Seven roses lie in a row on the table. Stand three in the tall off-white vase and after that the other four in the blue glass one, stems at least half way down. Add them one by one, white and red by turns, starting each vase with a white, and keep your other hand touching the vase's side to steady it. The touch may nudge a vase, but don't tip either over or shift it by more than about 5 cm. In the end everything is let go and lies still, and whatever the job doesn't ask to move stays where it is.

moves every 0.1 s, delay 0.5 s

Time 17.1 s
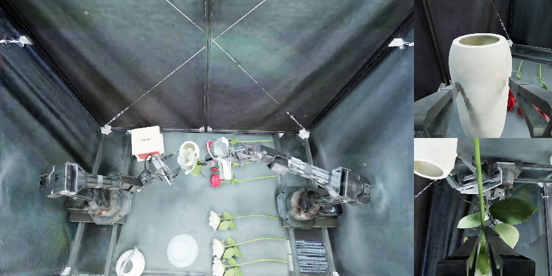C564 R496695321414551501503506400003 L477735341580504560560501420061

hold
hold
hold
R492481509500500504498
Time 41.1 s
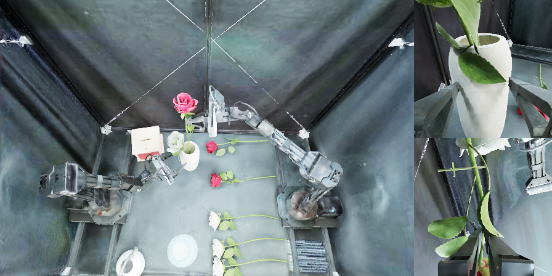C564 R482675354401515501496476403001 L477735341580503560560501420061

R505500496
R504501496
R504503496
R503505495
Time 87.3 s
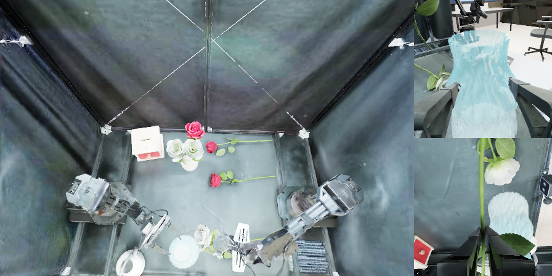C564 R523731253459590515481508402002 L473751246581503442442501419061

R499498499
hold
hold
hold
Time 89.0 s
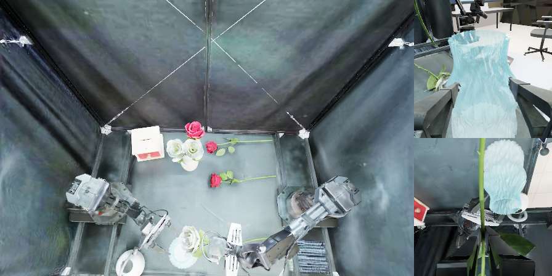C564 R507710251436576514486507401002 L473751246581503442442501419061

R461457490504494516499
R468472494503496512499
R476487496503497509499
R480495498503497506499
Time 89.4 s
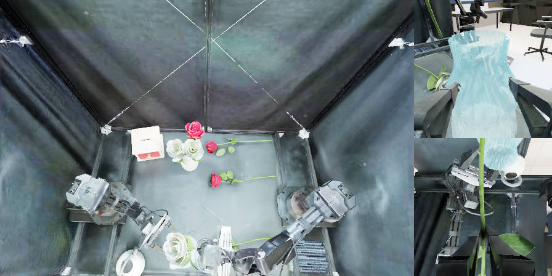C564 R494694247421560512492509401002 L473751246581503442442501419061

R481497497502497506499
R481498497502498506499
R481498497502498506499
R482496497502498506499
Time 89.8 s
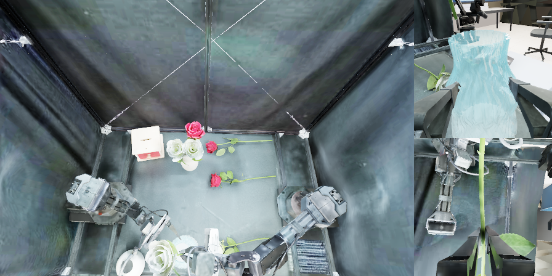C564 R481680244410544509496512401002 L473751246581503442442501419061

R486498498501498504499
R491505498
R494513498
R495520497
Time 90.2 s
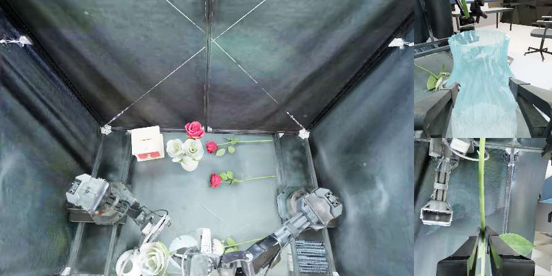C564 R476678244408537507498513401002 L473751246581503442442501419061

R496524497501500498499
R496525497501500497499
R497524497
R497524497
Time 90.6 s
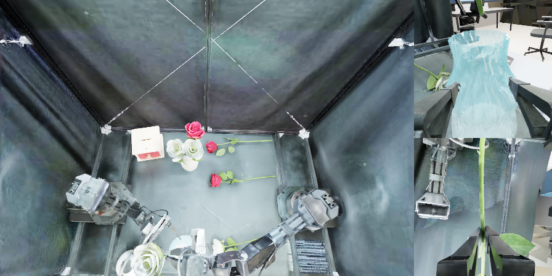C564 R472677243406532506498514401002 L473751246581503442442501419061

R497521498
R497520498501499498499
R497522499501499497499
R496524498501499497499
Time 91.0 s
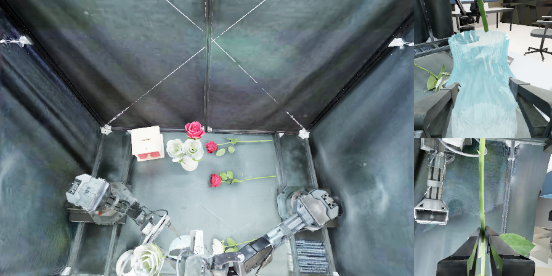C564 R471682243406533506498513401002 L473751246581503442442501419061

R495526499501500496499
R496525499501500497499
R496525498501500497499
R497525497501500497499
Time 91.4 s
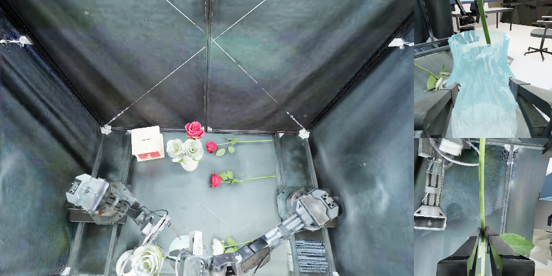C564 R470687242406534506499513401002 L473751246581503442442501419061

R497521498501500497499
R497521499501500497499
R498522498501500497499
R497526499501500496499
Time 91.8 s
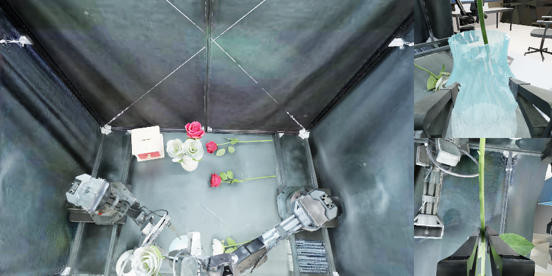C564 R469693242407536506499514401002 L473751246581503442442501419061

R497525499501500496499
R497525499501499496499
R497526499501500496499
R497525499500500496499
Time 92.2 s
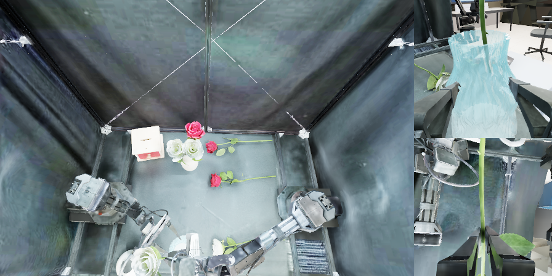C564 R468698241408537506499514401002 L473751246581503442442501419061

R498521499
R499522501500500496499
R500523501501500496499
R501525502501500495499
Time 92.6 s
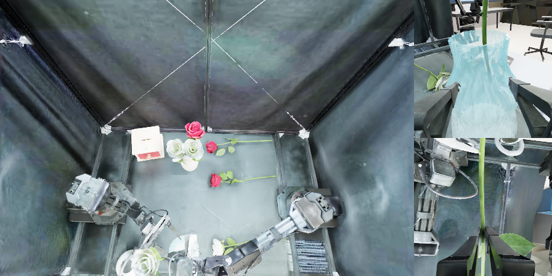C564 R467703240409540506499515401002 L473751246581503442442501419061

R501524502500500495499
R501525501500500495499
R501525502500500496499
R501526502501500495499
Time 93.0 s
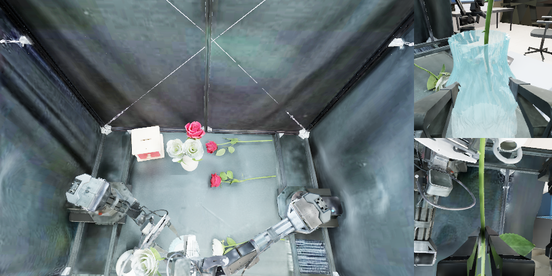C564 R466709240410543506500514401002 L473751246581503442442501419061

R501521501501499496499
R502519502501500496499
R502519502501500496499
R502520502501500496499
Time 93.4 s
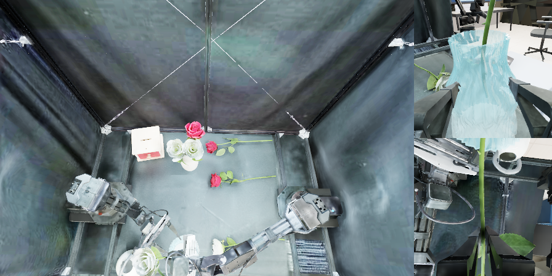C564 R466714241411546507500514401002 L473751246581503442442501419061

R502519501501500496499
R502518502500500496499
R501516502500499497499
R502515502501499497499
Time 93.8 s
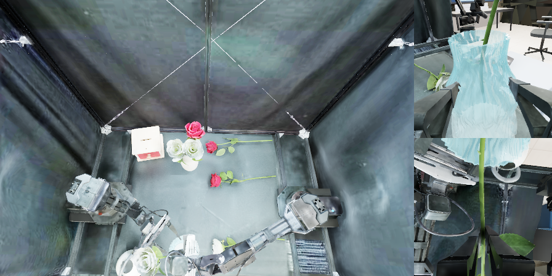C564 R467719241413549507500514401002 L473751246581503442442501419061

R502515501501500497499
R502513502501500497499
R502513502501500497499
R502514501501500497499
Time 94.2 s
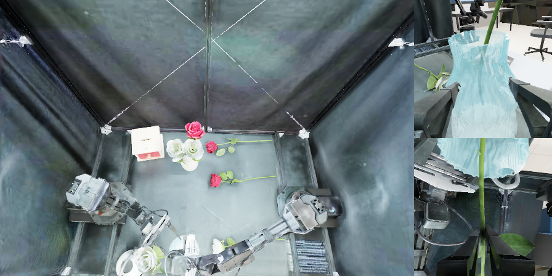C564 R467723241414551507501514401002 L473751246581503442442501419061

R502514501501500497499
R502514502501500497499
R502514502501499497499
R502514502501499497499
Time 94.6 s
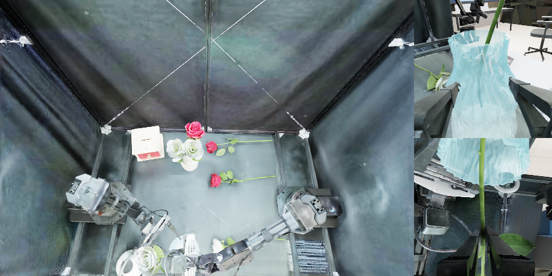C564 R467725241415552506501514401002 L473751246581503442442501419061

R502514502501500497499
R502513501501500497499
R502514501501500497499
R502511501
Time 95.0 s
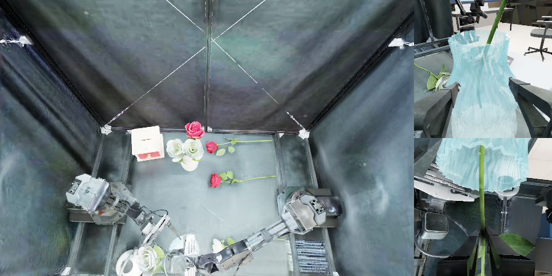C564 R467727241416553507501514401002 L473751246581503442442501419061

R502511502
R502507501
R502508502
R502507501
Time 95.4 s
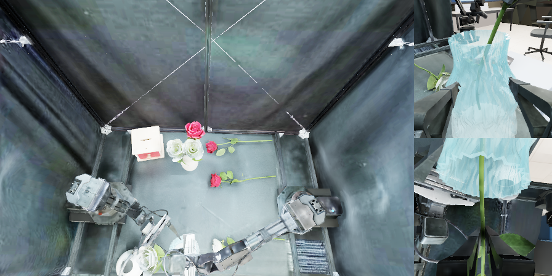C564 R467729242416554507501514401002 L473751246581503442442501419061

R501508501
R501506501
R501504501
hold
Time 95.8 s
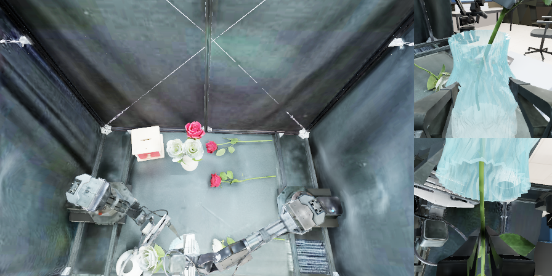C564 R467729242417555507501514401002 L473751246581503442442501419061

hold
hold
hold
hold
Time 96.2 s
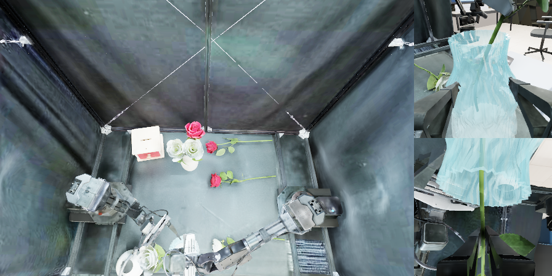C564 R467731242417556507502515401002 L473751246581503442442501419061

R500500500500500500540
R500500500500500500540
R500500500500500500532
R500500499500500500512
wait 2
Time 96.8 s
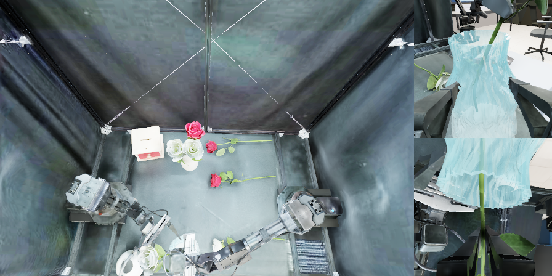C564 R467731242418556507502515401012 L473751246581503442442501419061

hold
hold
R506500499
R512497499
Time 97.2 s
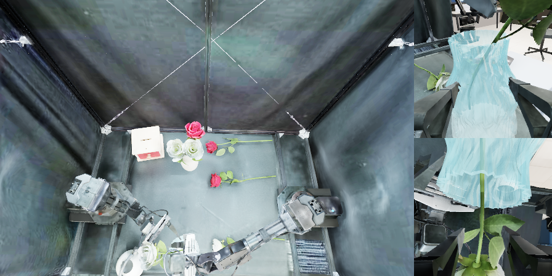C564 R467731242418556507502515401043 L473751246581503442442501419061

R517494497
R518488495
R514488494
R524474496497501499500
R537460497494503497500
R544448504492504496500
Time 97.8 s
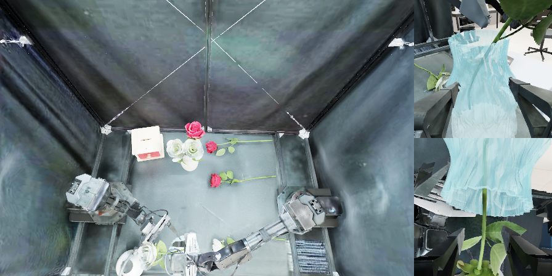C564 R470734243419557508501516401043 L473751246581503442442501419061

R545447512491505495500
R542451522491505494500
R541454529491506494500
R526471522494505496500
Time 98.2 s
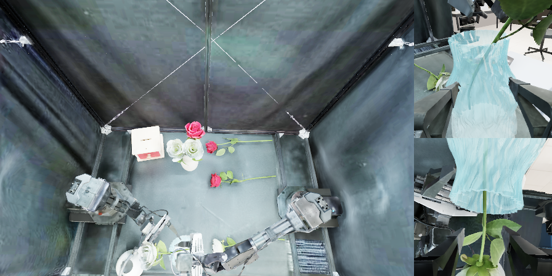C564 R475730243419559508500514401043 L473751246581503442442501419061

R512486511497503499500
R504498502
R502500501
hold
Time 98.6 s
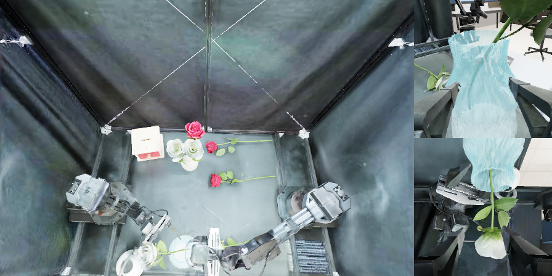C564 R490712247424565506495504400043 L473751246581503442442501419061

R501498499
hold
hold
hold
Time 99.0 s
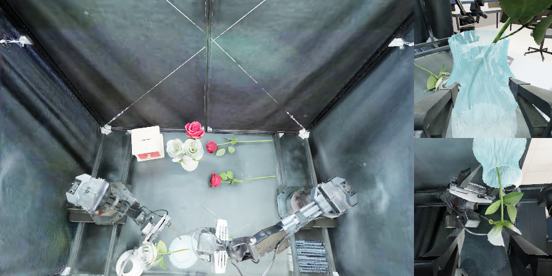C564 R495708252426567507492501400043 L473751246581503442442501419061

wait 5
R500503503500500499500
R499512513503500496500
R499525526506500492500
R499537543509500488500
R502550557511501483500
R508561566512501479500
R515568573511500475500
R524573577509500472500
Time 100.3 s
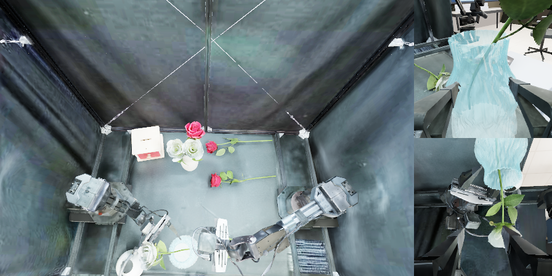C564 R495710255428569508493504400043 L473751246581503442442501419061

R534574578506500471500
R544572575503499471500
R552569569499498471500
R558564561496498472500
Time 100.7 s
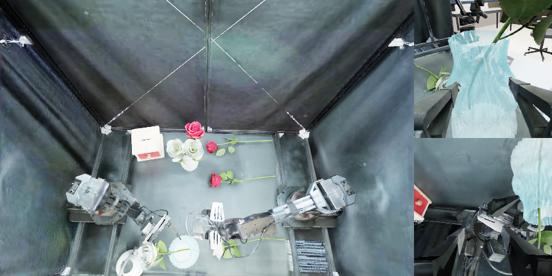C564 R496724273441579517496518402043 L473751246581503442442501419061

R562559552493499473500
R562553542490499476500
R560546531488499479500
R555539523488500483500
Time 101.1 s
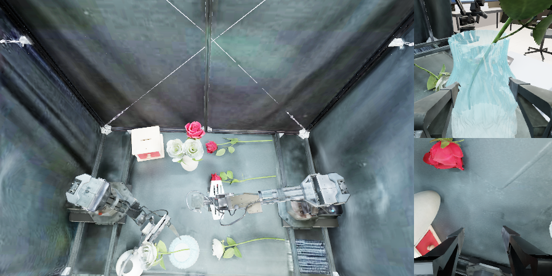C564 R508748300468592523507526404043 L473751246581503442442501419061

R547532514489500486500
R537524508491501489500
R526517503493501492500
R515511500495501495500
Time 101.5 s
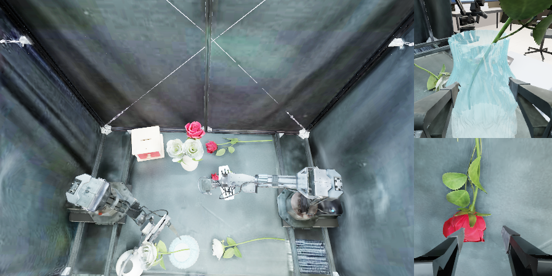C564 R527766319496599516517516403043 L473751246581503442442501419061

R508508497497500497500
R506506497498500497500
R505506497498500497500
R504505497498500497500
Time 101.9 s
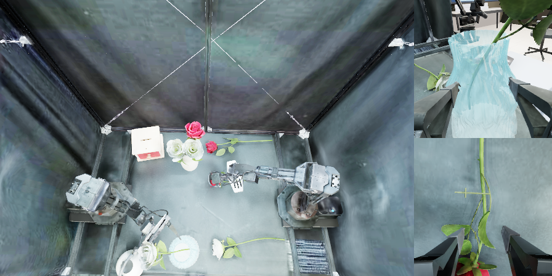C564 R542775325510599505519503402043 L473751246581503442442501419061

R504506497498500497500
R503505498
R502502499
hold
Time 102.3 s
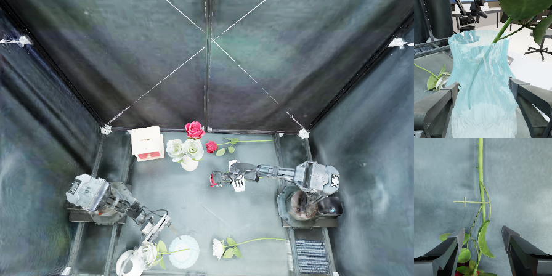C564 R543776325510599504519502402043 L473751246581503442442501419061

hold
hold
hold
hold
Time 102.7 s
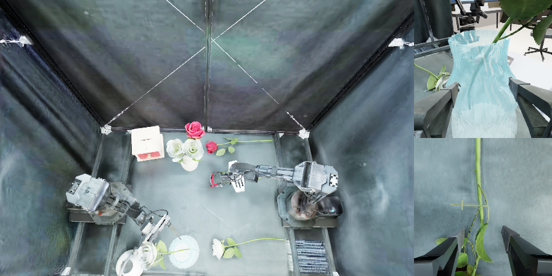C564 R544777325513599503519500402043 L473751246581503442442501419061

R501506500
R501512501
R501516500
R501517501
R501515501
R501509501500501501484
R501504500500501500484
R500501500500500500491
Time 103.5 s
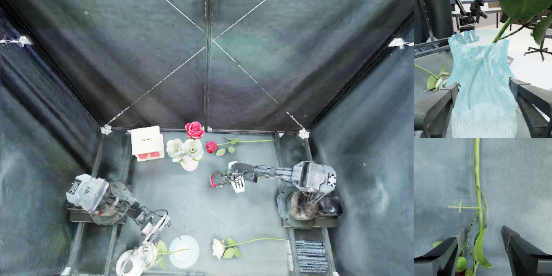C564 R544780325513599502519500402043 L473751246581503442442501419061

hold
hold
hold
R501500500500500500472
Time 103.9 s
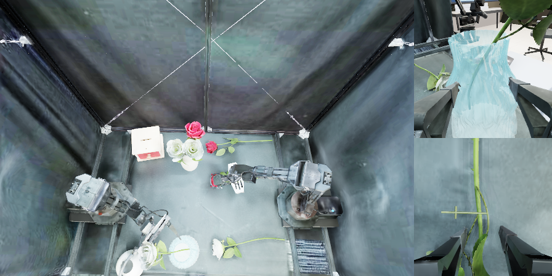C564 R544784325513599502519499402033 L473751246581503442442501419061

R500500501500500500472
R500500500500500500486
hold
hold
hold
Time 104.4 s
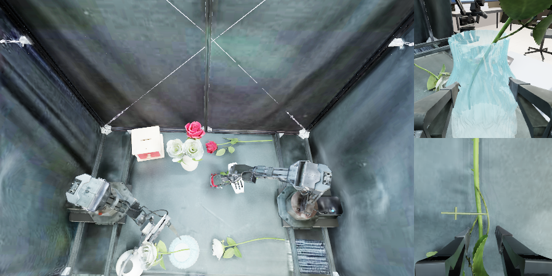C564 R544784325513599502519499402021 L473751246581503442442501419061

R500486500
R500472500
R495451498501501503499
R490437495501501506499
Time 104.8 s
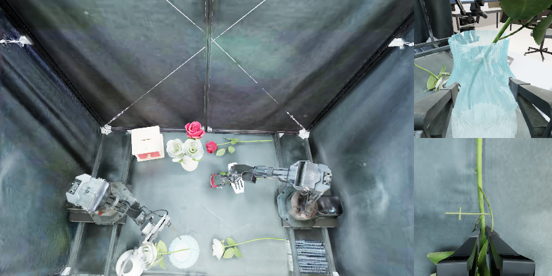C564 R544784325513599502519499402002 L473751246581503442442501419061

R483435484500501510499
R476438474500502514499
R470443464499502517499
R468445460499502519499
R466446458499503520499
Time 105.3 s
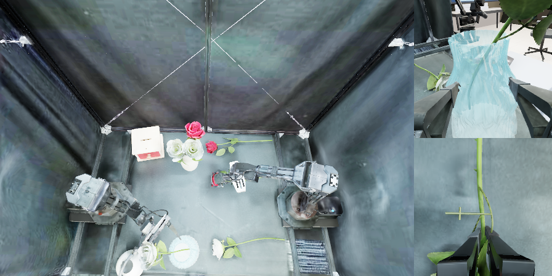C564 R545775324514599501518499402002 L473751246581503442442501419061

R466447459499503520499
R467446459499502520499
R467445459500502520499
R467444458500502521499
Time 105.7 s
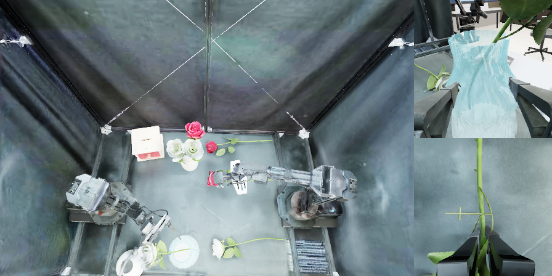C564 R539755316499600501515501401002 L473751246581503442442501419061

R467445458499502521499
R474460468499501516499
R481475477500501511499
R486483483500500508499
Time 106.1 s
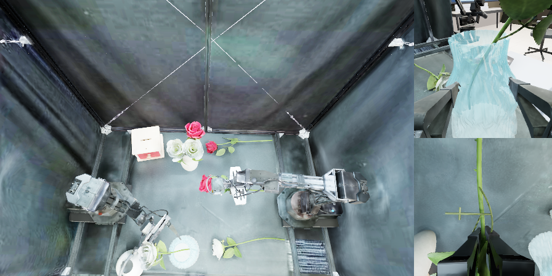C564 R529738302478598500509502400002 L473751246581503442442501419061

R486486484500500507499
R486488483500500506499
R485489483500500506499
R486490482500500506499
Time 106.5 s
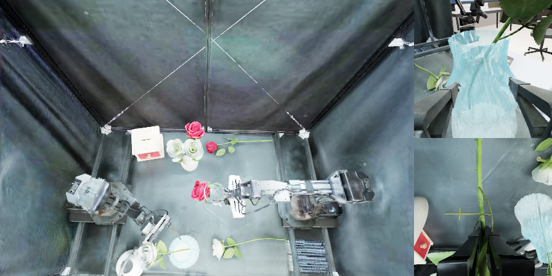C564 R520724290459591501505503400002 L473751246581503442442501419061

R487490484500500506499
R487491484500499506499
R486493484500499505499
R485493482499500505499
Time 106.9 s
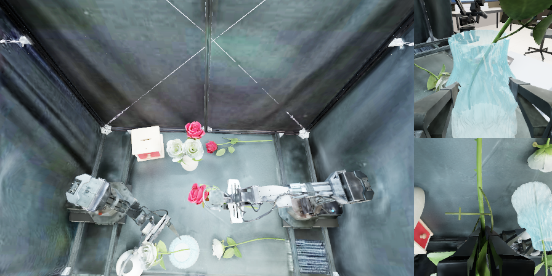C564 R517722286455589501503503400002 L473751246581503442442501419061

R485494482499500505499
R485494482500500506499
R486494481500499506499
R486493481500499506499
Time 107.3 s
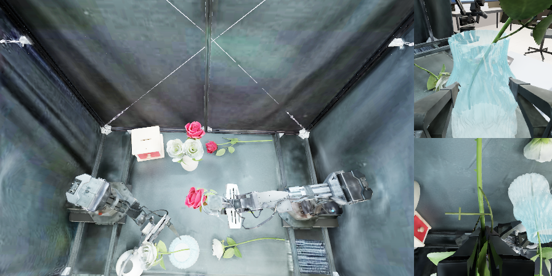C564 R514721281451587502502504400002 L473751246581503442442501419061

R486493482500500505499
R479480473500501511499
R470466462499502518499
R467453454499502523499
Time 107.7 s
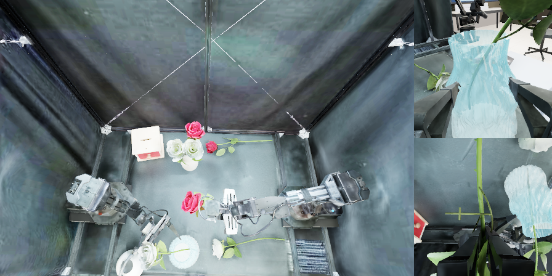C564 R510721277448585502501503400002 L473751246581503442442501419061

R468448454499502524499
R479462471500501516499
R489478485501500509499
R495489496501500504499
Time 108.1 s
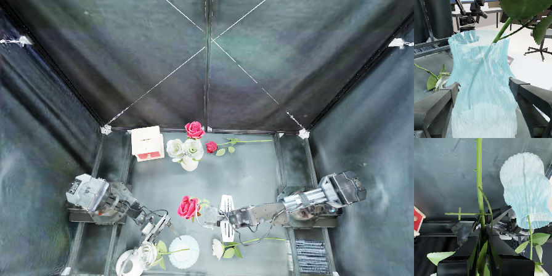C564 R504717269439579504497503400002 L473751246581503442442501419061

R497491496500499503499
R497492497
R498492496
R498493497
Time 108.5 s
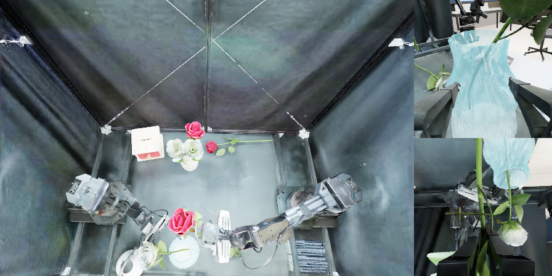C564 R497706258426567505494501400002 L473751246581503442442501419061

R499496498
R500498498
hold
hold
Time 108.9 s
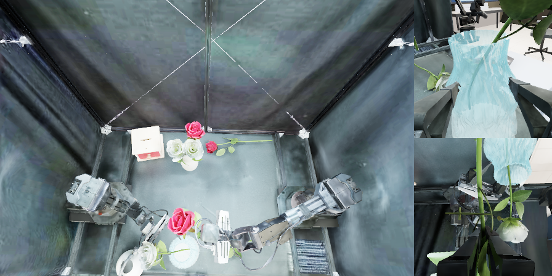C564 R496705258425566506494501400002 L473751246581503442442501419061

hold
hold
hold
R491485495500500506499
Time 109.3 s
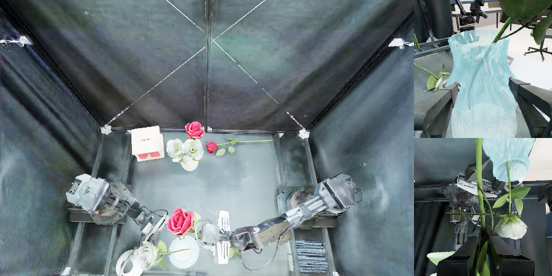C564 R496704258424565505494501400002 L473751246581503442442501419061

R482470490500501512499
R476461486500501515499
R475458486500500516499
R474458486500500517499
R474458487499500517499
R478470489500500513499
R481483494500501510499
R483490497500501508499
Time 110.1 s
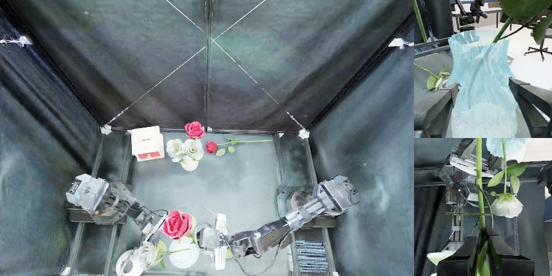C564 R490694254416554505494500400002 L473751246581503442442501419061

R484493496500500507499
R484493496500500507499
R484492497500501508499
R487495499500501506499
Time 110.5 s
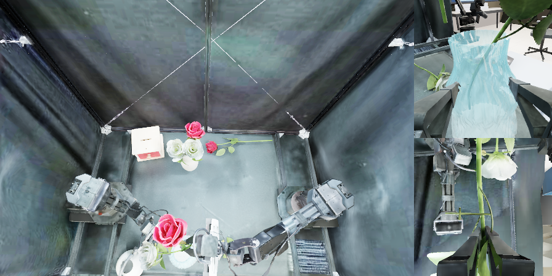C564 R481681249407537505494498400002 L473751246581503442442501419061

R492502501500500503499
R496510503
R498516504
R499519505
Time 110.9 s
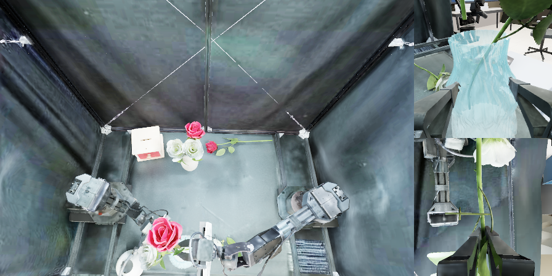C564 R476679247404528505494497400002 L473751246581503442442501419061

R499519507500501499499
R499518508
R500516508499502499499
R500511509
